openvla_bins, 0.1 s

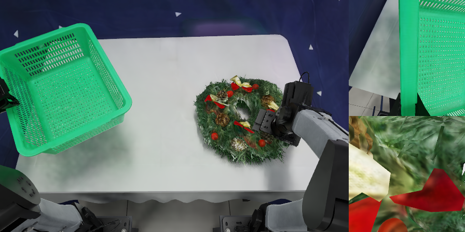R 320 46 772, 13 18 98, 90 38 -19, 90. L -394 -31 575, 10 12 99, 83 -55 -2, 15. Camera 747, 0 -44 -90

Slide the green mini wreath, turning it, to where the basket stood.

129 128 128 128 129 130 231 128 128 128 128 128 128 0
